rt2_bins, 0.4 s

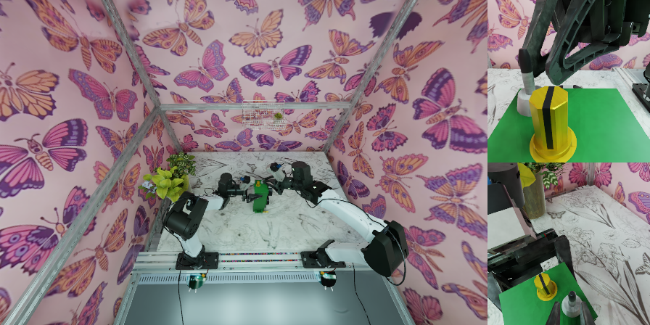R 302 -35 254, 40 80 -44, 89 -46 -3, 17. L 288 -4 192, 3 -100 -7, -100 -3 -1, 72. Camera -114 77 889, 65 0 -76, -1 -100 0

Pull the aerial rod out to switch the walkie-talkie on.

0 130 132 126 129 128 128 205 128 128 128 128 128 128 74
